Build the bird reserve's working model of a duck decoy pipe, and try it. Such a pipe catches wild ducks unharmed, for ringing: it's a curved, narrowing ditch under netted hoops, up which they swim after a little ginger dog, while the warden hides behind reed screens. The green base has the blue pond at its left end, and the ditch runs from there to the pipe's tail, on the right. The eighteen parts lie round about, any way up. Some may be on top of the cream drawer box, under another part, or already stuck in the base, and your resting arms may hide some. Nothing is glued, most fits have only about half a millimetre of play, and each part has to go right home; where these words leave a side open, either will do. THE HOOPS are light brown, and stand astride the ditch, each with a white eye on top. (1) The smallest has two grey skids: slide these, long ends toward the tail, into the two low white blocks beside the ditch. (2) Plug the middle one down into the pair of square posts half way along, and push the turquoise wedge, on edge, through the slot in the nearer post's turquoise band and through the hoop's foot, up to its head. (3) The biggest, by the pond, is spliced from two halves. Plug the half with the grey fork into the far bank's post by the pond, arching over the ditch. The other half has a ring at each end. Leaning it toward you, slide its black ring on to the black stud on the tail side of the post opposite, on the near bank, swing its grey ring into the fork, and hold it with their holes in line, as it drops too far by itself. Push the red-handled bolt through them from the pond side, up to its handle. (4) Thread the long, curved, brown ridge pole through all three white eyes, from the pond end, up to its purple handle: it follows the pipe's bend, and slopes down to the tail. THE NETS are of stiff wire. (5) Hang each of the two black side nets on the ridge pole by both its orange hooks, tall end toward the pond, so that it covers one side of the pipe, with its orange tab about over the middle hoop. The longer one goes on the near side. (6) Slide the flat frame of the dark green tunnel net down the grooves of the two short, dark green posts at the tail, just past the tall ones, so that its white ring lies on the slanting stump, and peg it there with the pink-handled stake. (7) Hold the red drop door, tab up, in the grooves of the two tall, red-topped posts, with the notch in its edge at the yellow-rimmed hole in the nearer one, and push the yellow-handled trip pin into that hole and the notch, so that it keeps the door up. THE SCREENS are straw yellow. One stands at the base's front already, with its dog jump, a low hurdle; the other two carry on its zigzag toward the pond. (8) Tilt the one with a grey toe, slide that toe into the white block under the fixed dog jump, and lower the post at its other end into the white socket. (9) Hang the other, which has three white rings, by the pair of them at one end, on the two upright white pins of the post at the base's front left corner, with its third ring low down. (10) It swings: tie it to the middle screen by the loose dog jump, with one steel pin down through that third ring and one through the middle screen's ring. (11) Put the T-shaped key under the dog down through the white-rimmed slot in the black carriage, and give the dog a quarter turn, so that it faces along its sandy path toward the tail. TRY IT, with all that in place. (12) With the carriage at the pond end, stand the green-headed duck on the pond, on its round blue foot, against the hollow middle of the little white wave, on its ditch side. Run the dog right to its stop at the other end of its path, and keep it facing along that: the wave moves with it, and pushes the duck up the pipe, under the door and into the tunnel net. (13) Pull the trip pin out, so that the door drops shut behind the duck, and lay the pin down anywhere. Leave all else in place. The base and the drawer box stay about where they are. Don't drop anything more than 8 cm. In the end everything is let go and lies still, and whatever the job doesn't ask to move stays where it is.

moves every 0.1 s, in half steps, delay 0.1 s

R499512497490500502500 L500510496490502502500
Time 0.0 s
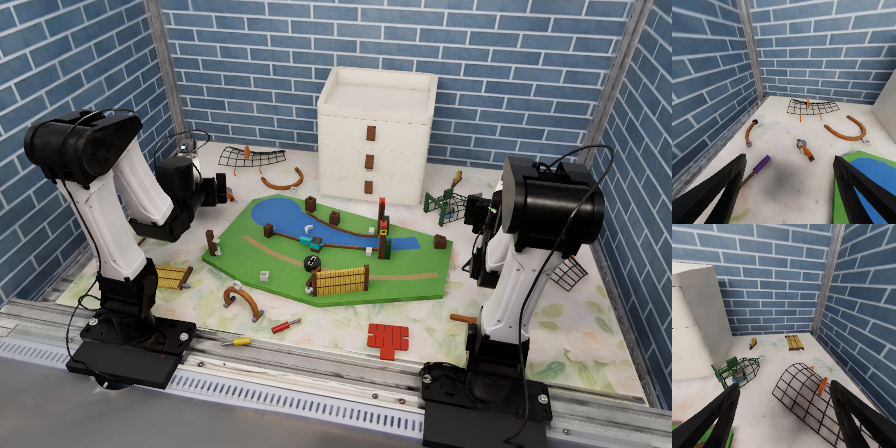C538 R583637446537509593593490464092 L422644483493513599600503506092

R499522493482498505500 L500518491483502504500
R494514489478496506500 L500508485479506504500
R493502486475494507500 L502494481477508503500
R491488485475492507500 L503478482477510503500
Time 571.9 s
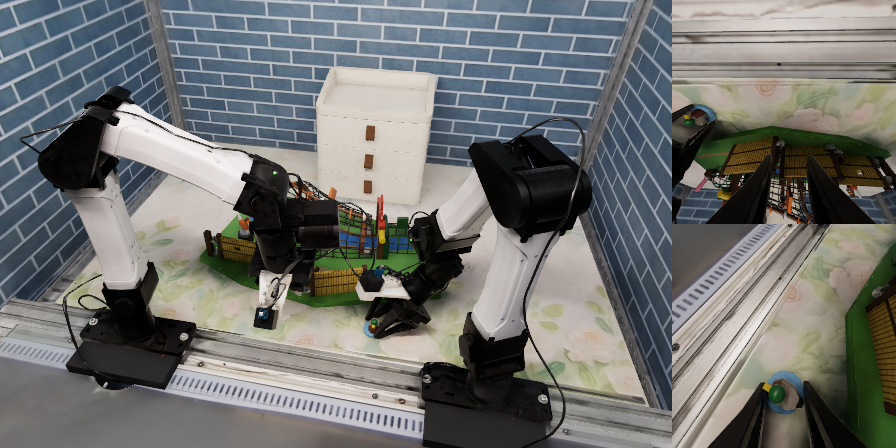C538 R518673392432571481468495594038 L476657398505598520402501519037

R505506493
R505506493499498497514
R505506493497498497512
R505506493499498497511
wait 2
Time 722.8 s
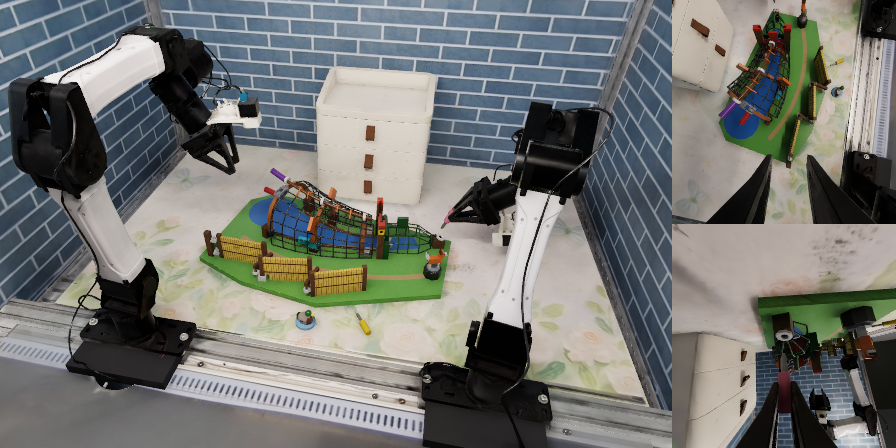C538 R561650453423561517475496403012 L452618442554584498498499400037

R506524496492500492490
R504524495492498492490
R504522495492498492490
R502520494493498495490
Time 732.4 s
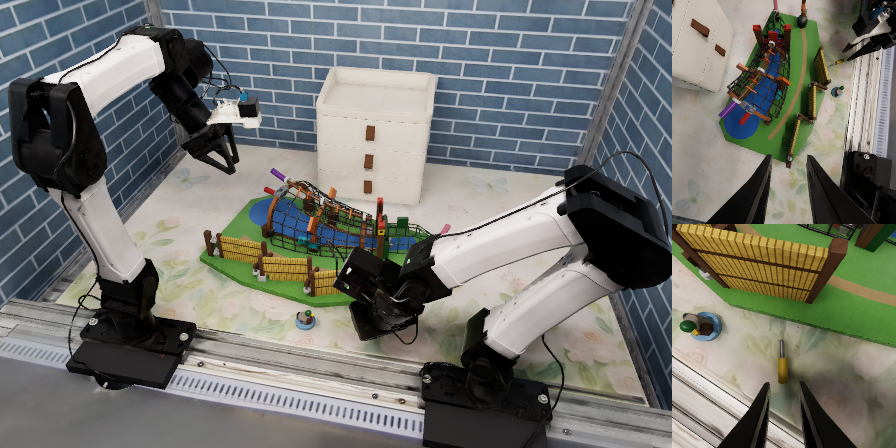C538 R513668390483586548592497540029 L452618442554584498498499400037

R484520511500496504500
R484516506498496504500
R489516504497496503500
R493516501496496500500
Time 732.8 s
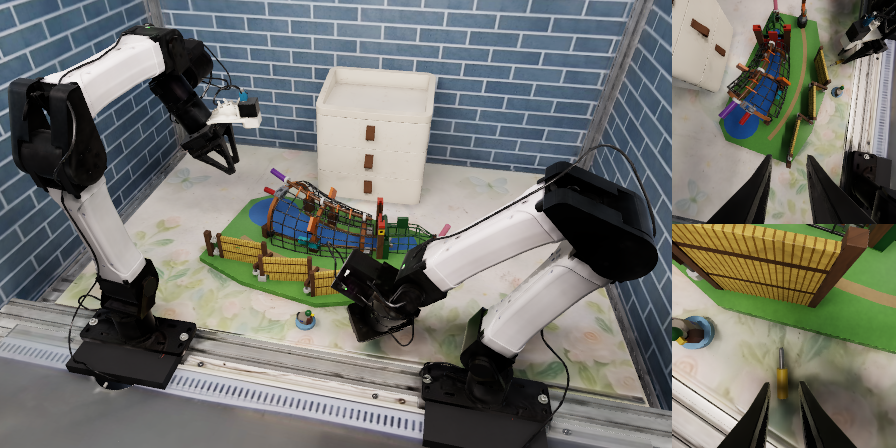C538 R512671392483586549592496540029 L452618442554584498498499400037

R496520498494496499500
R495520496494496499500
R494514493493496501500
R492510492495496502500
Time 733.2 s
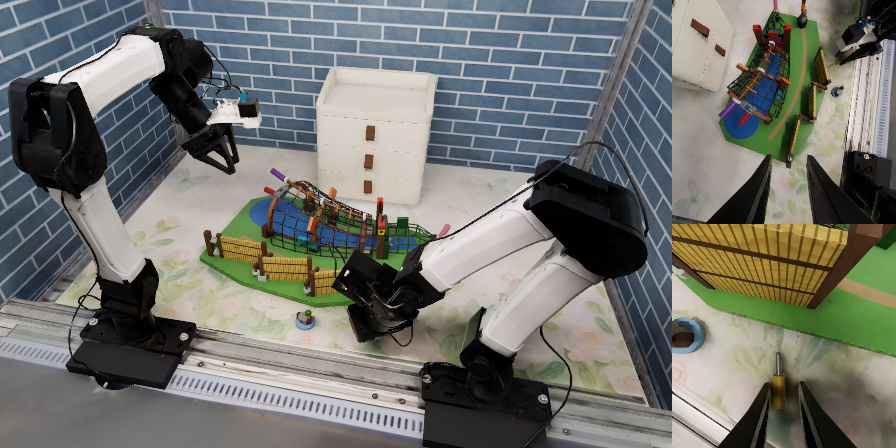C538 R512673393484586549592495540029 L452618442554584498498499400037

R492506492495498502500
R492506492495498502500
R495506491493498501500
R494506493495498502500
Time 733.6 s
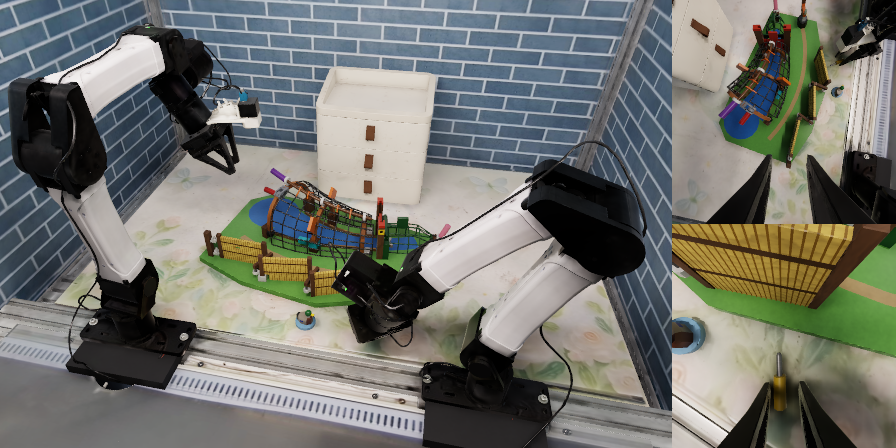C538 R512673393483586548592495540029 L452618442554584498498499400037

R496504494
R497502497
hold
hold
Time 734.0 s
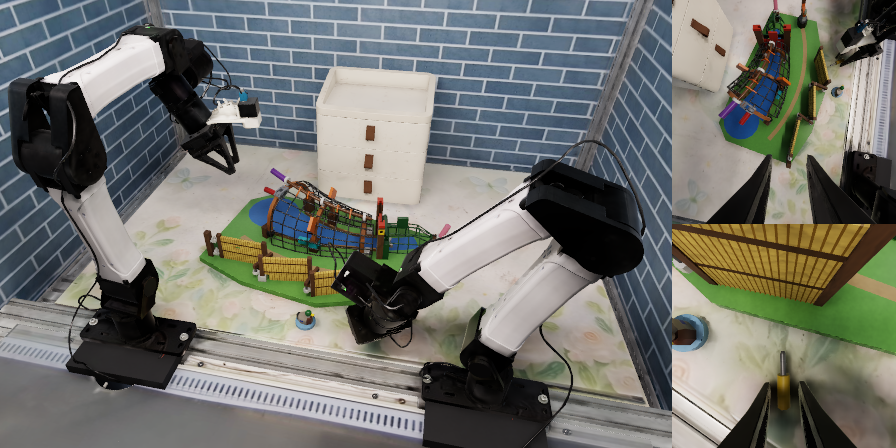C538 R511673392482586547591497541029 L452618442554584498498499400037

R501502498498500499471
R501502498498500499471
R503502499499500497488
R503502499499500497490
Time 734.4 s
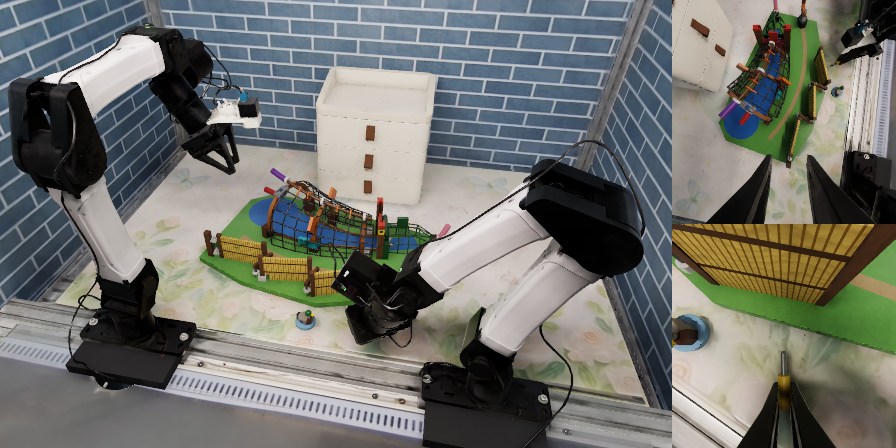C538 R511673392482587547591497541011 L452618442554584498498499400037

R503502499499500497490
R503502499499500497490
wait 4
R511494496498500495490 L516504518502498501500
R518484493496500489490 L533508534504496502500
R523460488492500488490 L567520557504494502500
R520438485489500491490 L595528574506494502500
R486392503482508523490 L619536578506492501500
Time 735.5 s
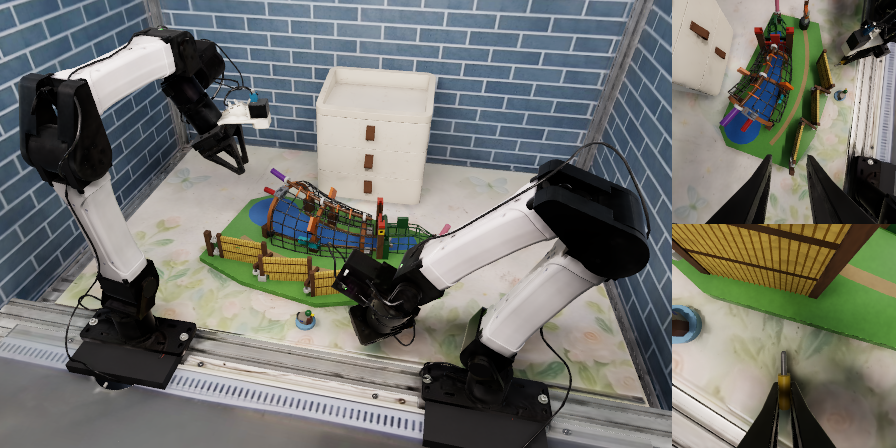C538 R514670390486589543591494542011 L460621446553585497497498400037

R464362517475518548490 L629540575508490501500
R459366543472528571490 L636540563509490500500
R457382553471530581490 L641540557510490498500
R471416562473528587490 L642542544509488495500
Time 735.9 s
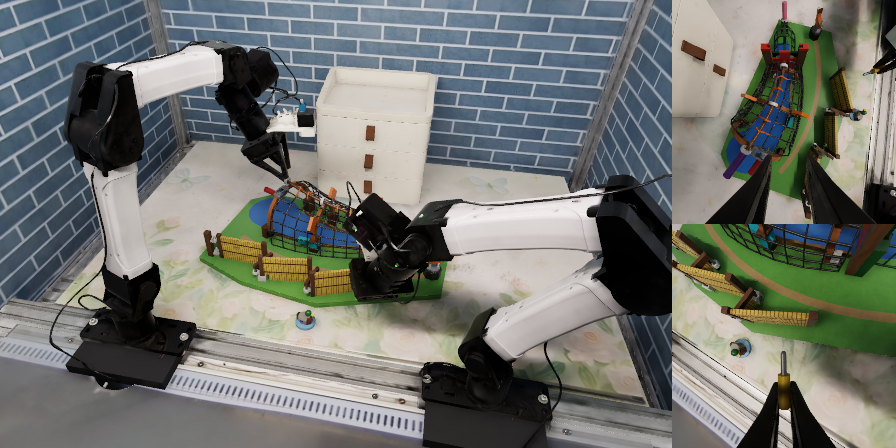C538 R510650399466586538593526525011 L481629453552585496495498400037

R472426571481522594490 L644546536507488494500
R485432585500520596490 L645548523508488492500
R500444590513516591490 L648548516508488492500
R507472570519510572490 L637552505508490492500
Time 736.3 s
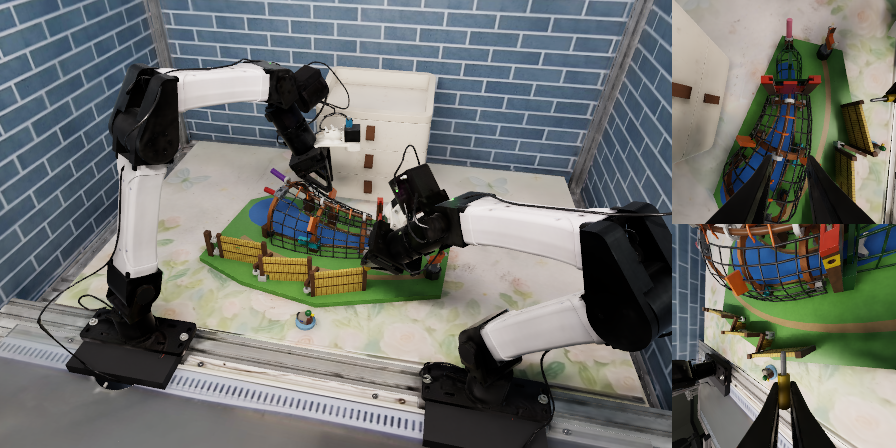C538 R513646410446574540581558502011 L500637453552585496496498400037

R505486559525504559490 L628554501508492492500
R503494538525498548490 L592550503507494494500
R508492527524496541490 L567544507506494496500
R514478523524500535490 L539522517506494496500
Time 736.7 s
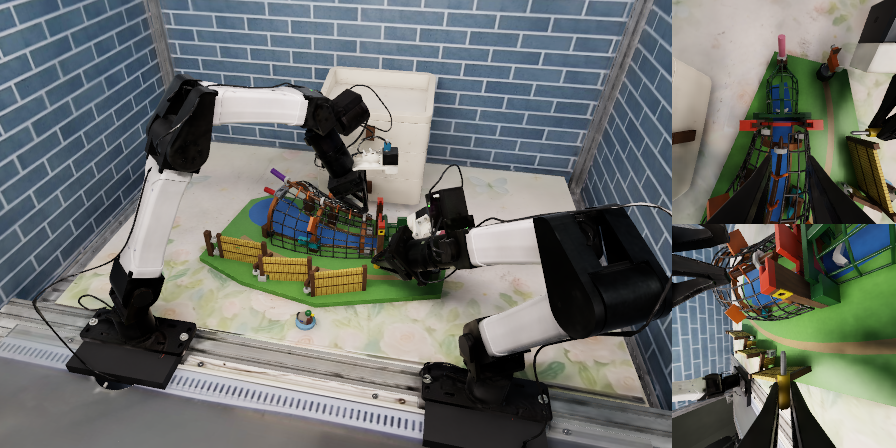C538 R519654417433558546563578494011 L518648448552585495495497400037

R517470521523502527490 L526506520507494494500
R506466516520500520490 L516498522507494494500
R499466513517496512490 L515496520506494496500
R492470509514494508490 L514498519506496496500
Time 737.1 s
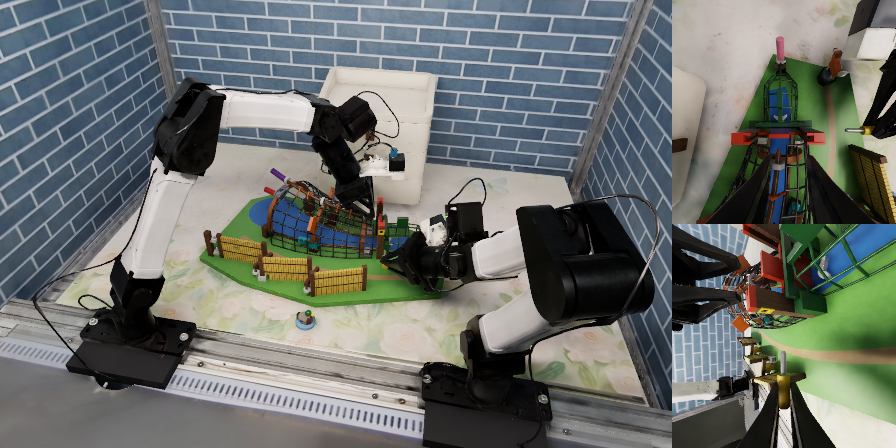C538 R522653419429549551555583496011 L520649448553584495496497400037

R492476508513496506490 L512498518505496498500
R494476508513496506490 L511500516505496498500
R496478509511498505490 L506504511
R498482506509498504490 L502504505
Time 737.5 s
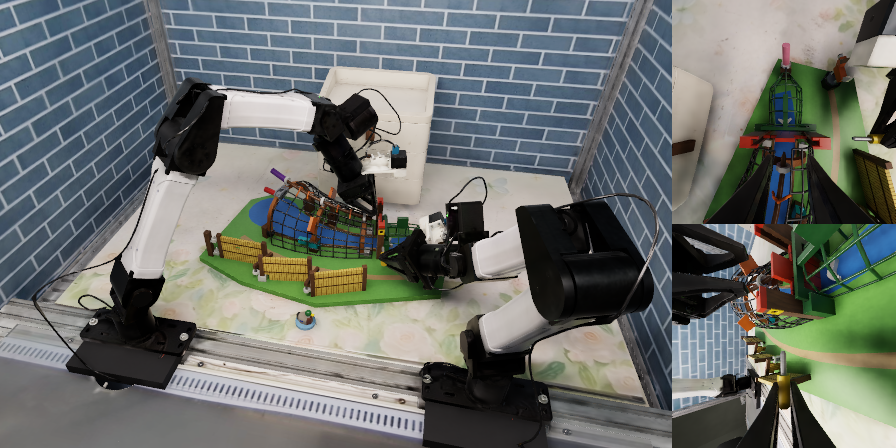C538 R521652419428546551554584499011 L521649450555584498497500400037

R498488504506498502490 L499504502
R499492502
hold
hold
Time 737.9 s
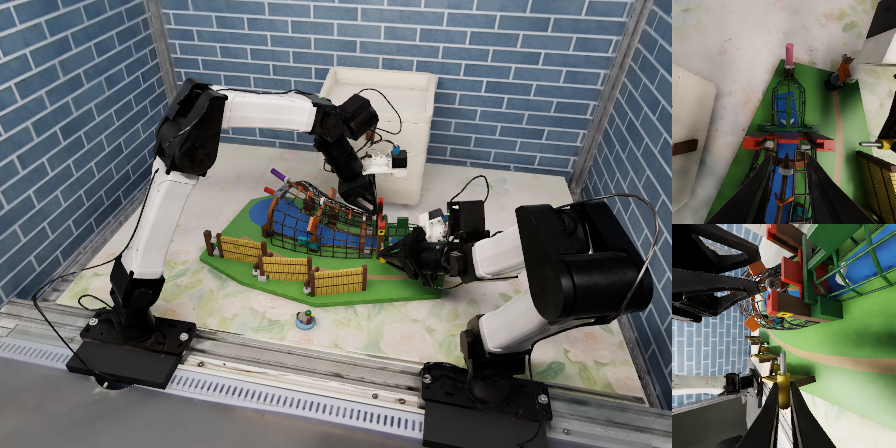C538 R521650419427545551553585501011 L522649451555584499498500400037

hold
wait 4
L504510500
L508516501
L511524500
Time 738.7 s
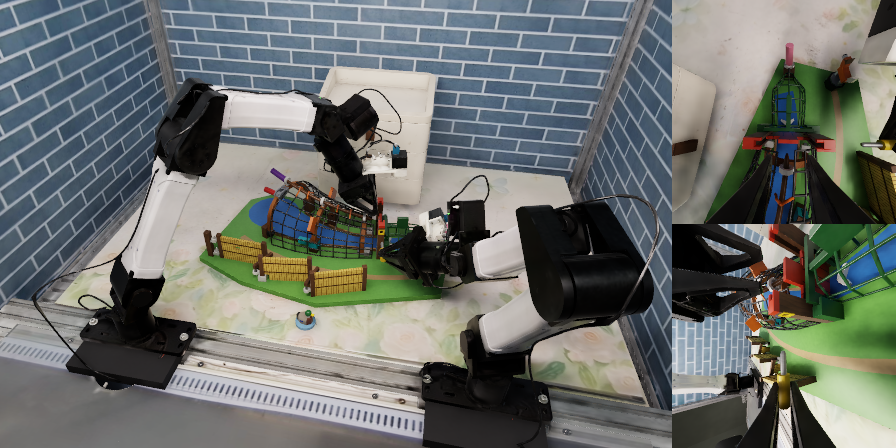C538 R521650420427544552552585502011 L522650451554584499498500400037

L513526501501502498500
L511516500
L509516500
L510518498
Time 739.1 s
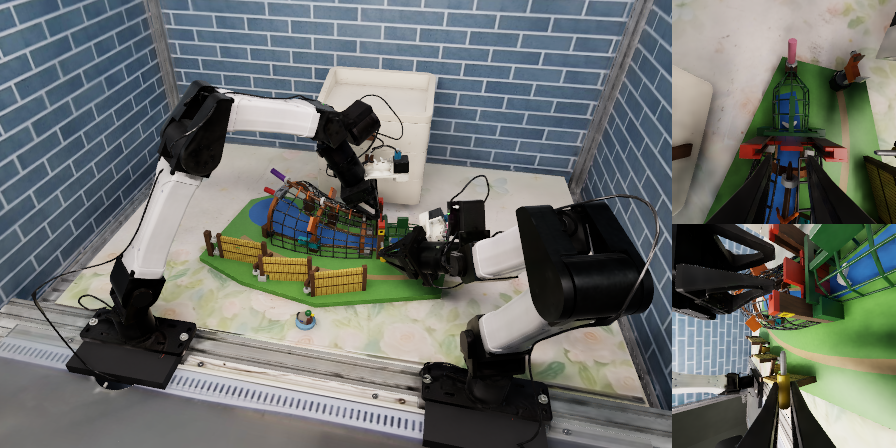C538 R521650420427544552552585502011 L523652452555584499498501400037

L507522499
L506526496
L507526494
L507524494
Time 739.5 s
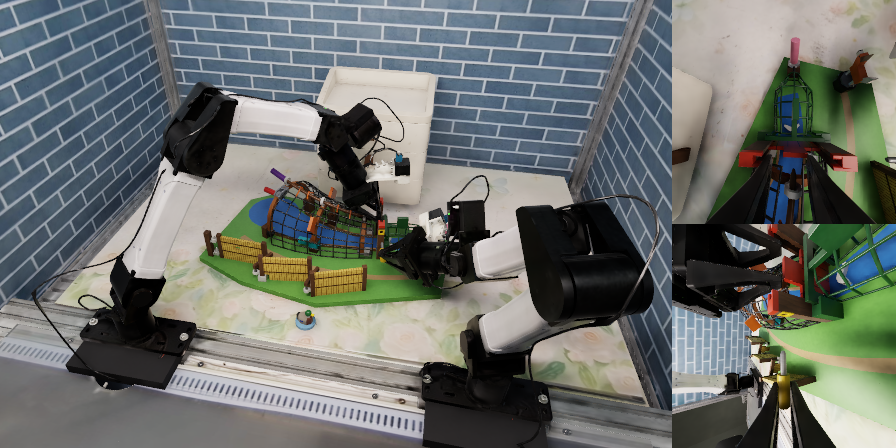C538 R521650419427544552553585501011 L524655453555583500498501400037

L505518493
L505518493
L506518492
L505518493
L505518493
L505518493
L505518493
L505518493
L505518493
L498512495
L492504494498500504500
L489498495
L486490496499500502500
L486490496
L486490496
L487492494
L488492493
L490492493
L490492493
L492492494
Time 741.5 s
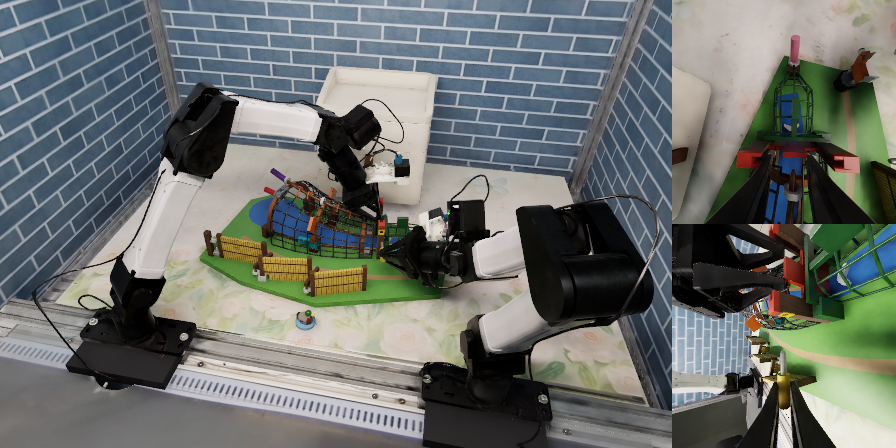C538 R521650420427544552553585502011 L524655452555583499498500400037

L492490494
L495488496
L504482502
L507480505504502495500
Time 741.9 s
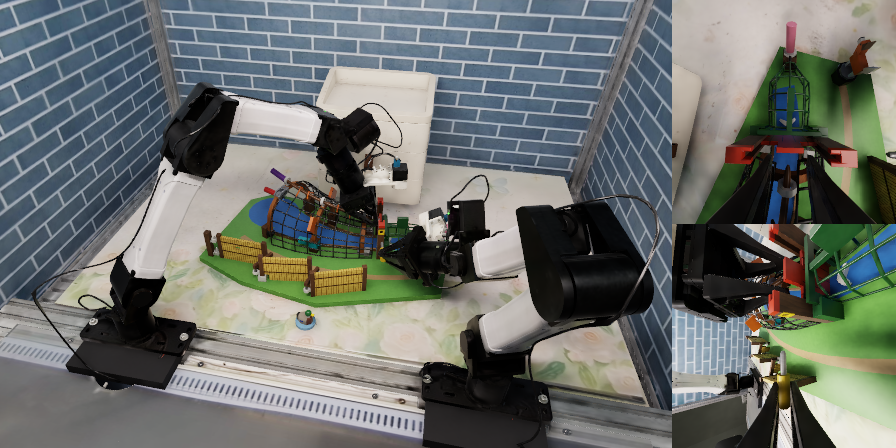C538 R521650420427544552553585502011 L522656451553585498498498400037

L507484505504502495500
L507488505
L507492503
L505494504
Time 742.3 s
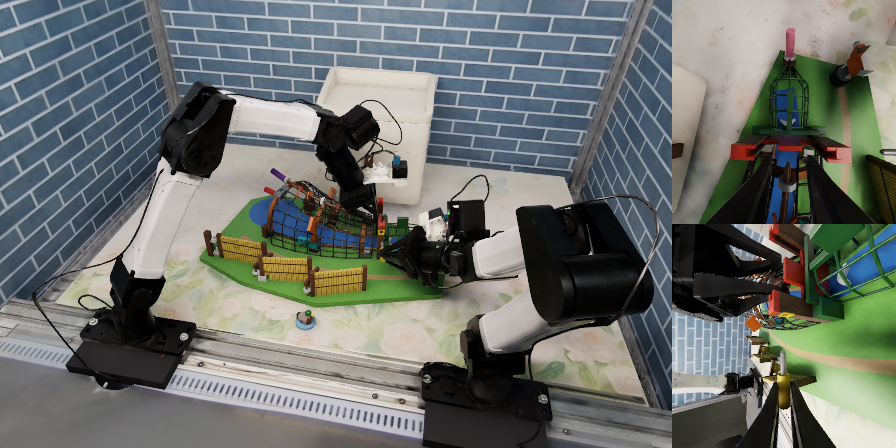C538 R521650420427544552553585502011 L522655451553585498498499400037

L505494504
L505494504
L506494502
L506494502
L506494502
L504496502
hold
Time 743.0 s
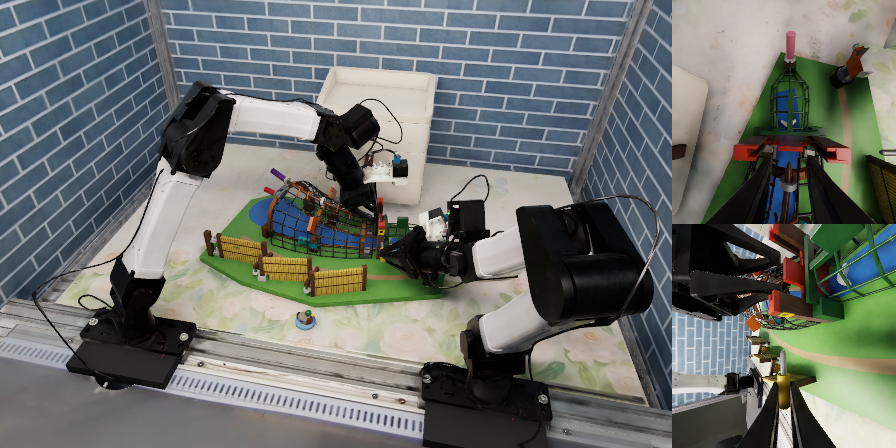C538 R521650420427544552553585502011 L522654451554584499497500400037

hold
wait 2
L503504499
L506508496
L508512497
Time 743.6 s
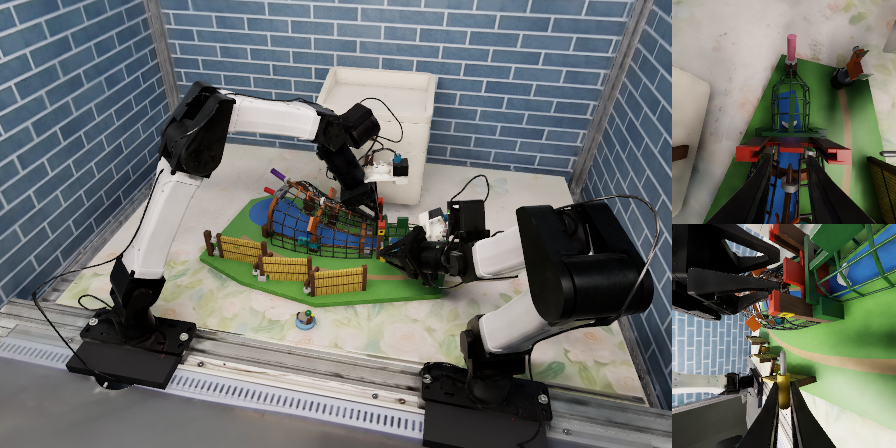C538 R521650420427544552553585502011 L523654452555584499497501400037

L507516499
L507520499
L508524497
L508530497
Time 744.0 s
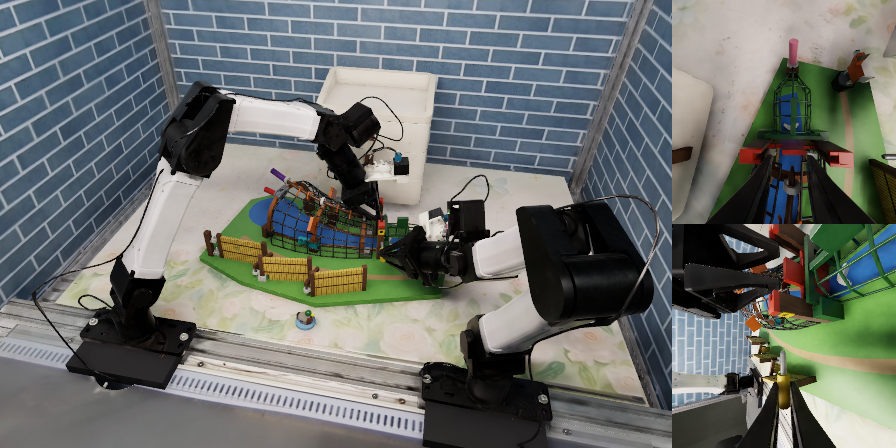C538 R521650420427544552553585502011 L524653452556583500497502400037

L507534494
L504534495496498505500
L502534494495498507500
L500536496495498507500
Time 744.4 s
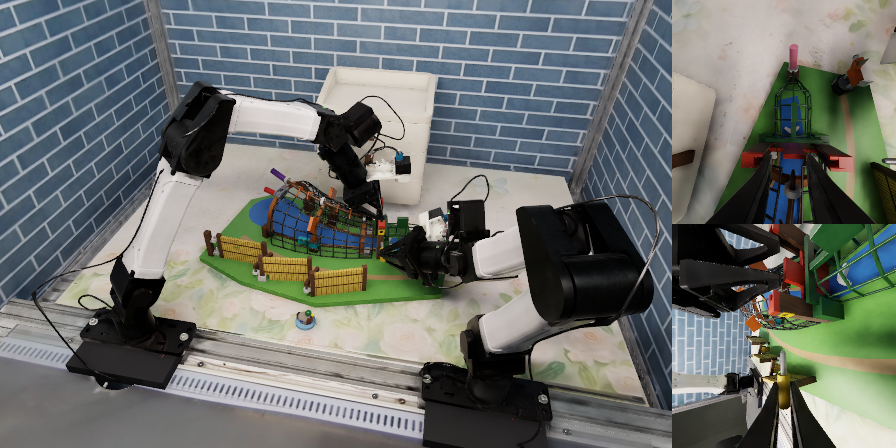C538 R521650420427544552553585502011 L525653452557582501497503400037

L500536496495498507500
L500536496495498507500
L498536495495498507500
L498534495495500507500
L497524497496500505500
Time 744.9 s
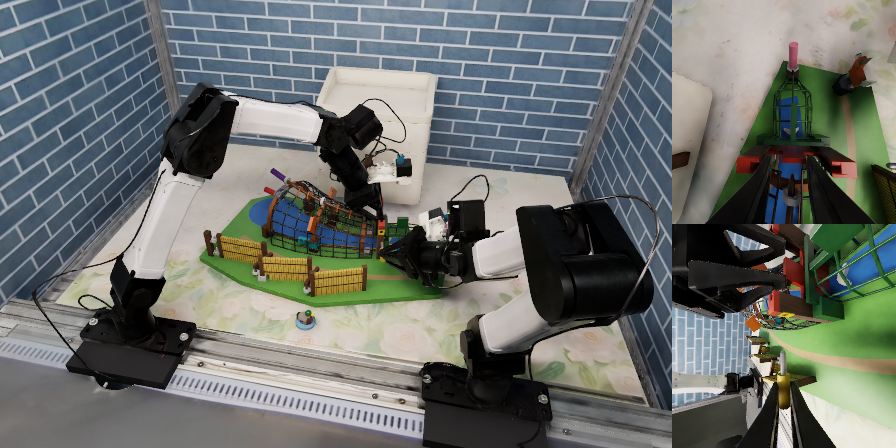C538 R521650420427544552553585502011 L525656452556583500498501400037

L496512498
L496502498
hold
hold
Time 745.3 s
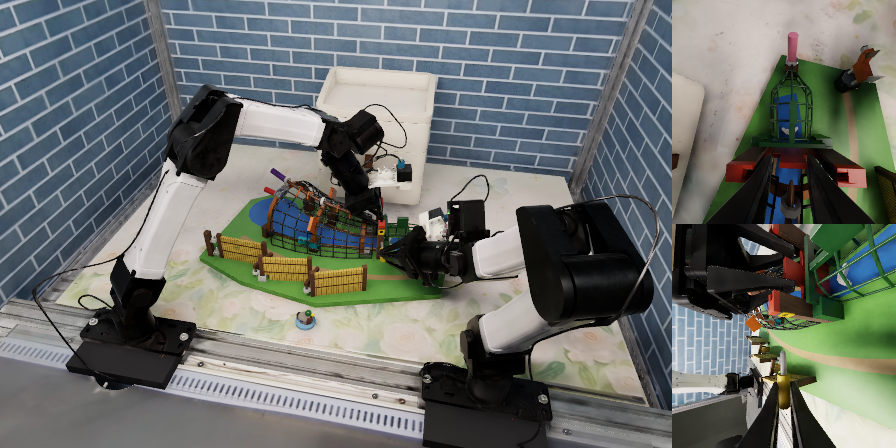C538 R521650420427544552553585502011 L525658452555584499497500400037

hold
hold
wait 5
L500498500500500500463
L500498500500500500463
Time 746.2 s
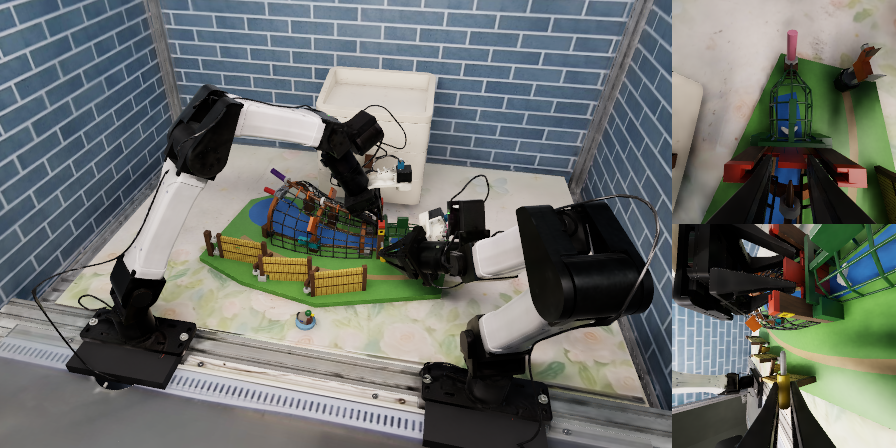C538 R521650420427544552553585502011 L525658451555584498497500400031

L499498502502500501476
L499498502502500501476
L499498502502500501475
L498498504
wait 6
L499492502500498500509
L500486500
L500484500
